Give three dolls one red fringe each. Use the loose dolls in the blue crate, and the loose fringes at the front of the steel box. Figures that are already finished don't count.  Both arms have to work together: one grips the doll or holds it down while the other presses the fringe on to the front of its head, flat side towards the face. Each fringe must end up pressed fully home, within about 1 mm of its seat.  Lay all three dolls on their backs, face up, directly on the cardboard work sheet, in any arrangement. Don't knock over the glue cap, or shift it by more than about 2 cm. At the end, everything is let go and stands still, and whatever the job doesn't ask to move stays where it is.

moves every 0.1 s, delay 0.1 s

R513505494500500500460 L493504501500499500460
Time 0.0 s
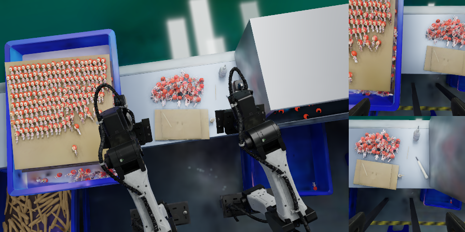C576 R550775320493589546599501515094 L469777309492589546598500518094

R526510489501501500460 L487508502501497501460
R543517481502501499460 L478515503502495501460
R550515475506500500470 L472518505503494502471
R551517474508498500480 L467516506505494502481
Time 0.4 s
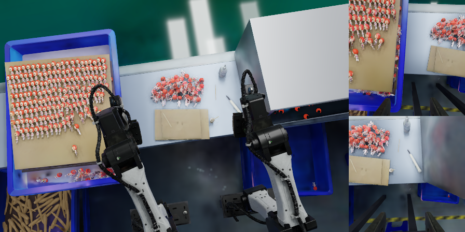C576 R560782316497590543600499509038 L464782309490589544598500522039

R549520476508496499494 L466513508507495503495
R545526481508494498500 L465513509508495504500
R543530486507492497500 L465515510508496504500
R542534495507489497500 L464515511508495504500
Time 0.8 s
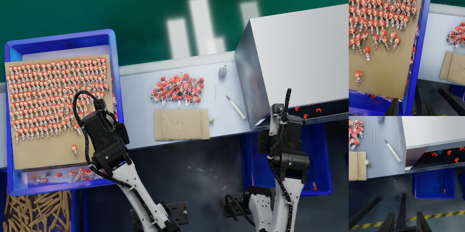C576 R580791306501589546600499500026 L453789310485588544595501531027

R541535503506487498500 L462515512508495503500
R541536513506484499500 L461516513507495503500
R542536519507482500500 L461518514507495503500
R543539524506482500500 L462518514506495502500
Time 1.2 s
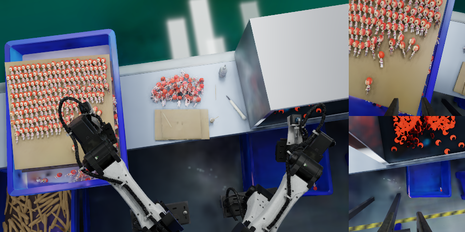C576 R596804303500589546600500500026 L441796311479586546592502540027

R544539526506483500500 L462517514506495502500
R543538529507486498500 L462517514506496502500
R544536531507489498500 L464520513506496502500
R540536531506492497500 L471522511505497501500
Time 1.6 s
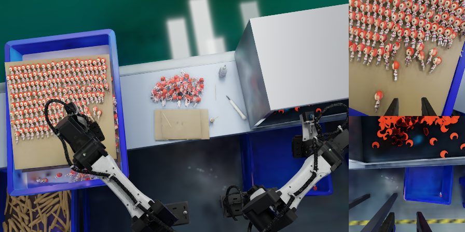C576 R611820309492590544599504510026 L429803313474585546588501547027

R538534531505494497500 L475522510504498501500
R534526530505496497500 L484523509504500501500
R532521529505498497500 L489525508504500501500
R529514526505499496500 L495523506504501501500
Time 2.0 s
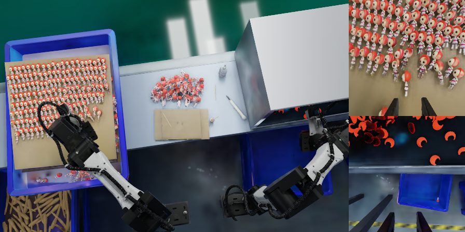C576 R622835317489590542599505515026 L423813314472584547587501550027

R526511523505499496500 L495519506503501501500
R520507518504500497500 L495512506503501501500
R516505515503500498500 L495507506503501501500
R511500511503500499500 L497504504503501501500
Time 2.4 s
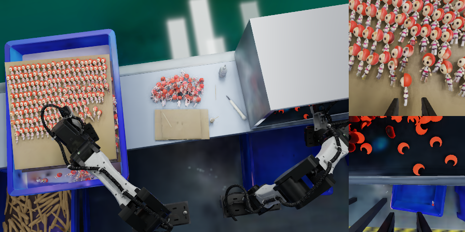C576 R628840322491589544599502515026 L422818315472584547587501550027

R507498508 L498503503
R504497506 L499502502
R503497505 L499501502
R502497504 L499501502
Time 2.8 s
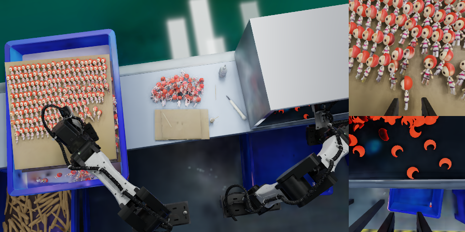C576 R630840323492589545599501515026 L422819315471583548587501550027

R502497504
R501498503
R500499502
hold
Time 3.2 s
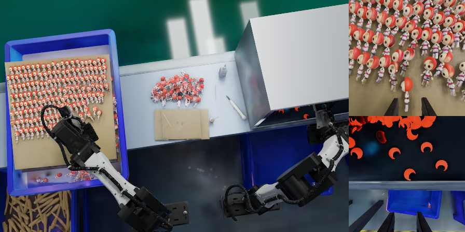C576 R631840324493589545599500515026 L422819316471582549587501549027

hold
hold
hold
hold
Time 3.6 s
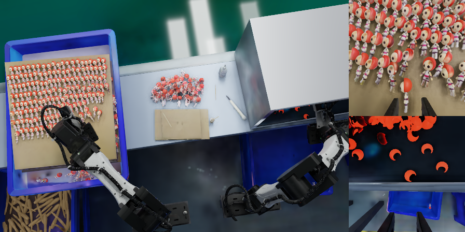C576 R630840324492588546599501515026 L422819316472582550587500549027

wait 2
R504501504500504500500 L499502497500497498500
R508502510500509500500 L498503495500495497500
R514503516501513500500 L499507495500495496500
R518504520502517498500 L501510496499496496500
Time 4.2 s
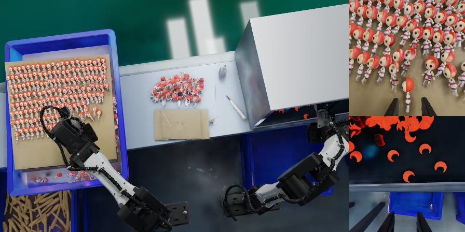C576 R632840325493588547599503510026 L421820315472583549586500550027

R520503523502518497500 L502511497498497496500
R521503523502519497500 L501511498498498496500
R524503523502520496500 L501509499499498497500
R526502523502521496500 L501508498499498497500
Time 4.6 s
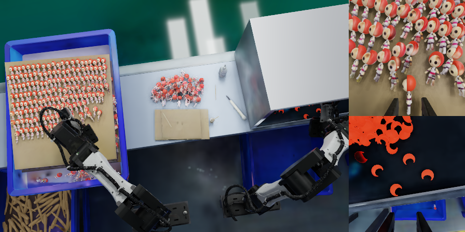C576 R636842331499587549600504494026 L421823314474585547586498551027

R524502523501520496500 L501506498499498497500
R523501522501518496500 L501505499
R519501519501515495500 L501505499
R515502515500512496500 L501505499499498498500
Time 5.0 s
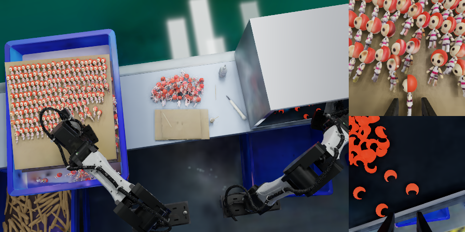C576 R640843336506587549598504480026 L421824314475585546586498551027

R511503513499509496500 L502505498499498498500
R510503513498507496500 L502505498499498497500
R508504512498505496500 L503505498498498497500
R508504512498505496500 L503505498498498497500
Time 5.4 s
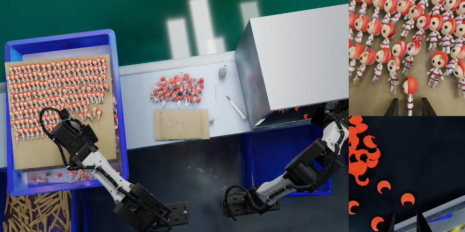C576 R641845339509588547596505474026 L421824314474585547586498551027

R507505510497504496500 L503505498498498497500
R506503508498504496500 L503505497498499497500
R505501506498503496500 L503505498
R504500503499503496500 L503505498
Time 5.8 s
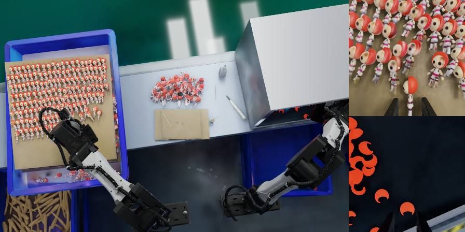C576 R642846341509589546596504472026 L421824315474585547585497552027

R505500503499503496500 L502504498
R504501503499502496500 L503504497
R504501503499502496500 L503504497
R504500503499502496500 L504504497
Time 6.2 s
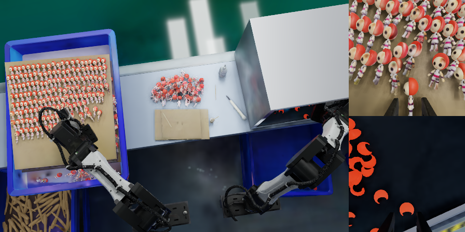C576 R642846342511589545596503471026 L421824315474584547585497552027

R504500502500502497500 L503504497
R503500501 L503503497
R502500500 L503503497
L502503497
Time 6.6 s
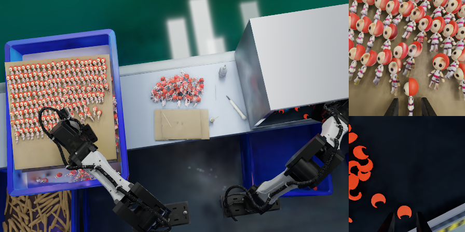C576 R643846342514588545595500470026 L421824315474585547585497552027

R499502499 L502503497
R498502499 L503503498
R498502498 L503503498
R498502498 L502503498
R498502498 L502503498
R498502498 L502503498
R498502498 L502503498
R498502498 L503500497500500500500
L504498497
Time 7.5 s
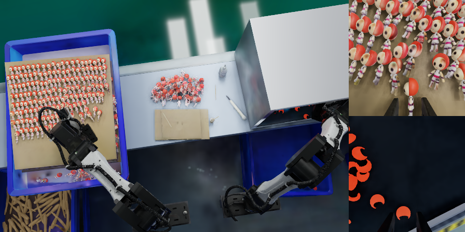C576 R643846342514588545595500469026 L421824315474585547585497552027

L504500497
L504502497
L504502497499500500474
L504502497499500500474
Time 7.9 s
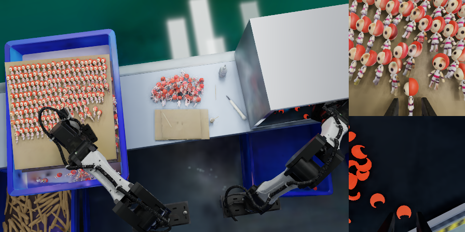C576 R643846342514589544595500469026 L421824315474585546585497552009

L504502497500500500491
L503499496
L503499497
L503500497
R498503501499497500500 L504500497
R496508501498495501500 L504500497
R496510501498495501500 L504495498
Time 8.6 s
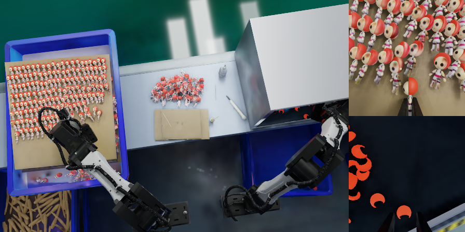C576 R643846342514589544595500470026 L421824314474585546585497552005

R497511501498495501500 L503491498
R498507502498496500500 L503486498
R498503502499496500500 L503483498
R499501503500497500500 L502480499
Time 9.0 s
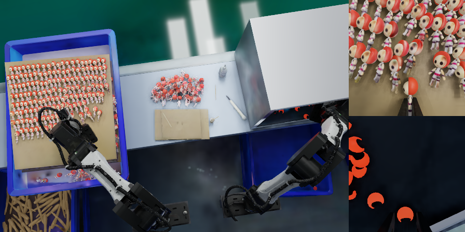C576 R642849342512590543596500472026 L421824314475586545585497552005

R499502503 L499478501
R499502503 L497475503503500503497
R499502503 L495473505504500504497
R499503502 L493471507505500505497
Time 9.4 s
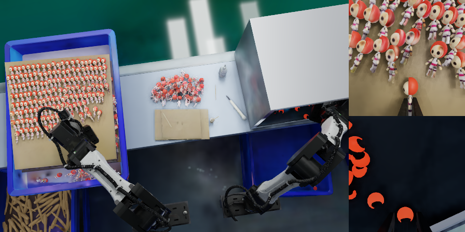C576 R642849342512590543596500472026 L424824312479589542585495553005

R499502502 L491471509506500507497
R499502501 L488471511507500508497
R499503500 L486472512508500509497
R498503499 L485471513508500510497
